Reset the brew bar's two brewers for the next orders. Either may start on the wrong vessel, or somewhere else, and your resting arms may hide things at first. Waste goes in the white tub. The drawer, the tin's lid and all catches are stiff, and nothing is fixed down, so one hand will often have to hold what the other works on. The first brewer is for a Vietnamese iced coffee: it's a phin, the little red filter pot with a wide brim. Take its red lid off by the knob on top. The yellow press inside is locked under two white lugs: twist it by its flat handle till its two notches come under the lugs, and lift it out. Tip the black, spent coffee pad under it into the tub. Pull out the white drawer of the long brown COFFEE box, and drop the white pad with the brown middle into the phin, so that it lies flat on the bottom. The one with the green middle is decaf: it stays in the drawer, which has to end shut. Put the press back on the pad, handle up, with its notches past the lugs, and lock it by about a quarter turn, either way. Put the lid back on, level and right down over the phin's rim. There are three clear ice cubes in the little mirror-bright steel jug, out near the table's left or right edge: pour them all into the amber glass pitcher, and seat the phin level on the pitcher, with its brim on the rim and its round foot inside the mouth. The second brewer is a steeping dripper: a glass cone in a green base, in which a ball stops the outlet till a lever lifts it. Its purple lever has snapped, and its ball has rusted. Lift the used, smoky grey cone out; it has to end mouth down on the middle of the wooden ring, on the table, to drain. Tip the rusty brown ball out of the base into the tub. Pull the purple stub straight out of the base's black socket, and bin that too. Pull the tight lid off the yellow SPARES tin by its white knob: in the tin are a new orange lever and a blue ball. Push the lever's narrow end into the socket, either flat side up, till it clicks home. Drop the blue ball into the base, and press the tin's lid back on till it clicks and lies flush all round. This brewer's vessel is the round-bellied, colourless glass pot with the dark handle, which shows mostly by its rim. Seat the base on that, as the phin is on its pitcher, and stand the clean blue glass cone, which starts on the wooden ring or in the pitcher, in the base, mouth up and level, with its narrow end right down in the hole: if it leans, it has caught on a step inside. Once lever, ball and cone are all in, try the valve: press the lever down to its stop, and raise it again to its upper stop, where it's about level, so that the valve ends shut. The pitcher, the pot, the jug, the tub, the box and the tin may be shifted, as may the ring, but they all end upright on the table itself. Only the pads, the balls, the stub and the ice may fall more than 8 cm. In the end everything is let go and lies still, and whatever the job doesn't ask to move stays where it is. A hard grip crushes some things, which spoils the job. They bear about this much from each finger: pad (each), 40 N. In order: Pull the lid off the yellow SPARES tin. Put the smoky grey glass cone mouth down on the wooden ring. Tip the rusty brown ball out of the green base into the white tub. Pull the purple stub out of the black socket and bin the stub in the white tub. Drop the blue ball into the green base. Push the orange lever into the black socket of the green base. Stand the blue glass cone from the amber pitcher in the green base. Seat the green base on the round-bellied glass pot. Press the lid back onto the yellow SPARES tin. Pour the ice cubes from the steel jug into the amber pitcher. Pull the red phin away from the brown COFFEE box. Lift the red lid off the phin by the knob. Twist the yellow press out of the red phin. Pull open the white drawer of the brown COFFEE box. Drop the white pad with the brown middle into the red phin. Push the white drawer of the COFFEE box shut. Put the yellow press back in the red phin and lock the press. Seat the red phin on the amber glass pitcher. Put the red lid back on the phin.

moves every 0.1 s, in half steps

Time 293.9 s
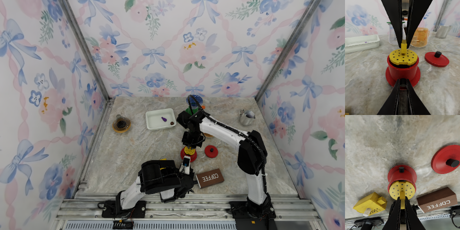C551 R531698350496600497595502470009 L526712340526520594597499474012

R631420517509514493492 L502506498
R629432517509514493492 L502506498
R611442514507510495492 L502506498
R573452507508504497492 L502506498
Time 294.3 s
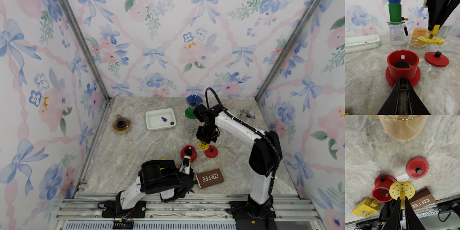C551 R549693355499600497592500462009 L526712340526520594597499474012

R573458505508502499492 L502506498
R581460506510504499492 L502506498
R596460510510506499492 L502506498
R574456514512506500492 L502506498
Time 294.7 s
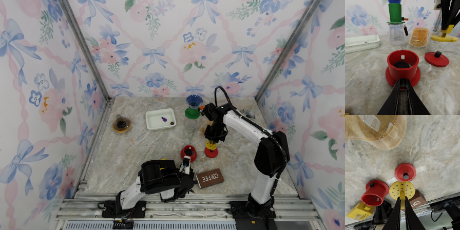C551 R561693356500600495591498459009 L526712340526520594597499474012

R571464517514506500492 L504506497
R573474515514504500492 L502506498
R583482515512506500492 L502506498
R588492523514508500492 L502506498
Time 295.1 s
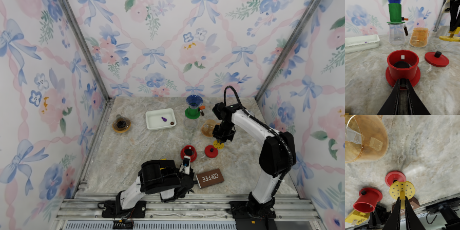C551 R572696358500600494589497455009 L526712340526520594597499474012

R582502524514506502492 L502506498
R574512523516504500492 L502506498
R566520524516504500492 L502506498
R558520527518502500492 L502506498
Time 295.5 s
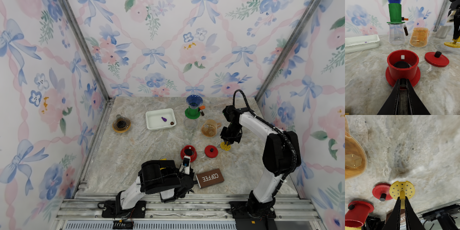C551 R584704359500600493587497451009 L526712340526520594597499474012

R548518526518502500492 L502506498
R534504526516500500492 L504506497
R523504523514500500492 L504506497
R517506520514500498492 L502506498
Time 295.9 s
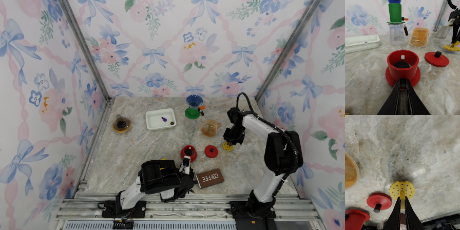C551 R588709361499600497587500451009 L526712340526520594597499474012

R516512512510502499492 L502506498
R515512510508502497492 L502506498
R514506514508502497492 L502506498
R512502513508502497492 L502506498
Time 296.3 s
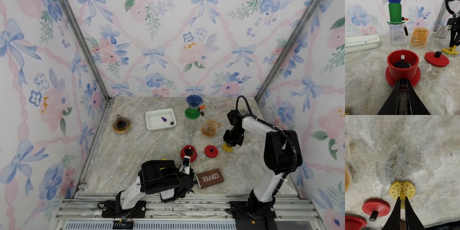C551 R589713361499600498587500451009 L526712340526520594597499474012

R511500511508502497492 L502506498
R511504509506502497492 L502506498
R511510507506502497492 L502506498
R511510507506502497492 L504506497
R511508507506502497492 L504506497
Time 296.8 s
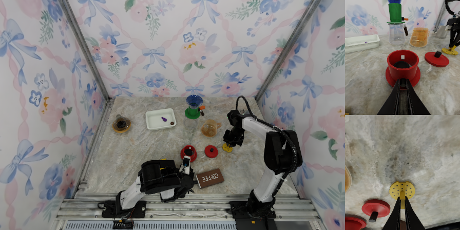C551 R589713361499600498587500451009 L526712340526520594597498474012

R511508507504504497492 L502506498
R511508507 L502506498
R511508507 L502506498
R511508507504504497492 L502506498
R511508507 L502506498
R511508507 L502506498
R511508507 L502506498
R511508507 L502506498
R511508507504504497492 L502506498
R511508507 L502506498
R511508507 L504506497
R511508507 L502506498
R511508507504502497518 L502478500
R511508507504504497518 L500450500496502501490
R511490505504504497515 L490426517491502493490
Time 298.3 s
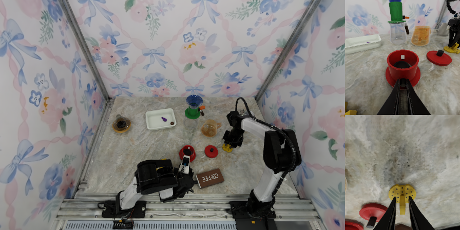C551 R589716362499600498587500451025 L523711340524524594597503475013

R509454505506502497500 L491408536488504483490
R507434507508502497500 L493402553485504466490
R505422507508502497500 L502398560484506452490
R505420507508502499500 L511408553485510449490
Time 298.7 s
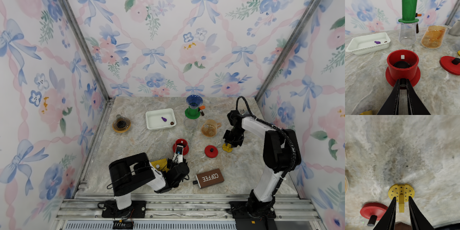C551 R590714362499600498587500450025 L514705348519535592598499480013

R504430503508502499500 L513412555485512447490
R504442499506502499500 L518406560487514445490
R504450497506500499500 L524398559493512444490
R504452501508500499500 L529384569496512440490
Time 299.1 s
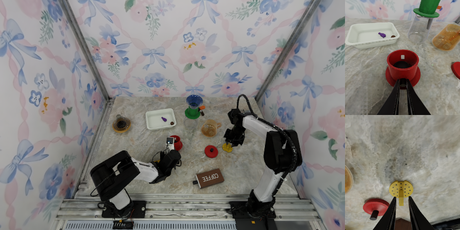C551 R590712362499600497587499450025 L505706355520549585598488485013

R504452503508500499500 L534372576498514436490
R503454506508500499500 L545374565507514443490
R503458506508500499500 L548372556513514446490
R502474502 L544370563513514446490
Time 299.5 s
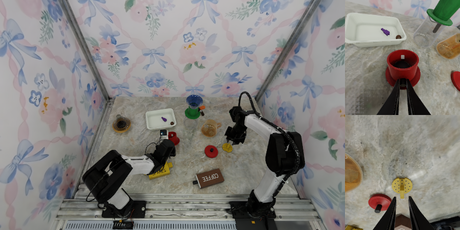C551 R590706363499600501587501450025 L501705362524557579596474490013

R504492497 L548370556518514449490
R501502496 L534366574513510448490
R500504500 L544370557520512455490
R500504502 L549372548525512460490
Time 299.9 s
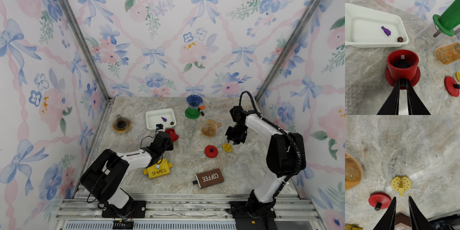C551 R590705362500600501587501450025 L498703367529561574593463494013

R500504502 L547374548527512462490
R500504502 L533366570523510457490
R500504502 L533368568525510458490
R500504502 L540372559529510462490
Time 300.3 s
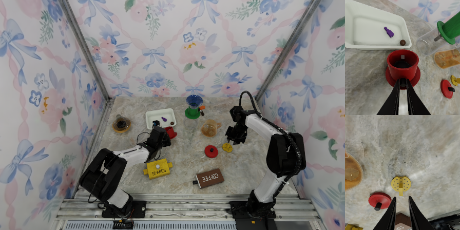C551 R590705362500600501587501450025 L495701371531563571590457499013

R500504502 L542376561527512462490
R500504502 L538374572525512458490
R498504502 L538368574529510462490
R498504502 L541372563534510467490
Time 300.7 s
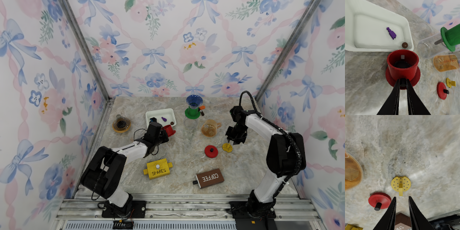C551 R590705362500600501587501450025 L493701374534565568587451503013

R498504502 L549376550537512473490
R498504502 L542376559534512469490
L544372563537510471490
L544372561539510473490
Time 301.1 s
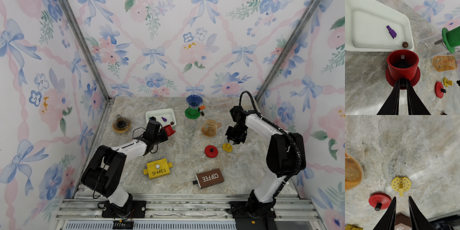C551 R590705363500600501587501450025 L493701375537567565586448505013

L545374555541510474490
L540374561539510473490
L541372563541510472490
L540374561541508474490
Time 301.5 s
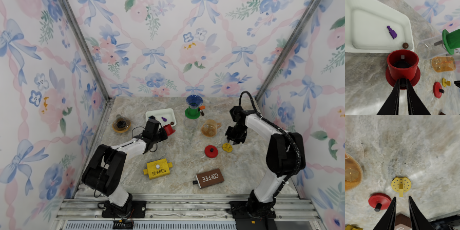C551 R590705363500600501587501450025 L492701376538567564584447506013

L539374564539508473490
L540372561541510474490
L540374559541510474490
L538374562541510474490
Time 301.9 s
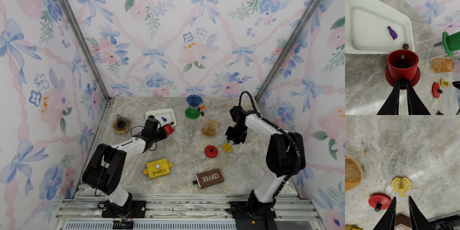C551 R590705363500600501587501450025 L492700377539567563583445507013

L540374559541510476490
L540374559541508476490
L538374562541508476490
L538374562542508478490
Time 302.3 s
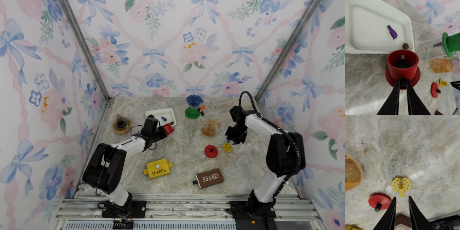C551 R590705363500600501587501450025 L492700378540567562582444508013

L538374562544508478490
L536376562542508478490
L533376566541508476490
L533376564541508476490
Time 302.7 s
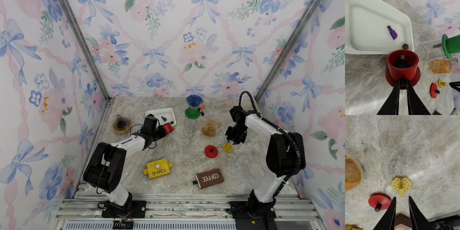C551 R590705363500600501587501450025 L491700379541567562581443509013

L531376567539508477490
L533378564539508477490
L535378564539510477490
L536380558542510478490
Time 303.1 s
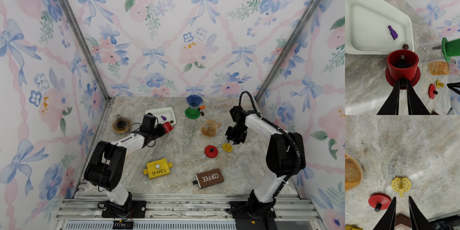C551 R590705363500600501587501450025 L491699381542567561580441510013

L538380556542510480490
L537380554544508480490
L538380556544508480490
L538380556544508482490
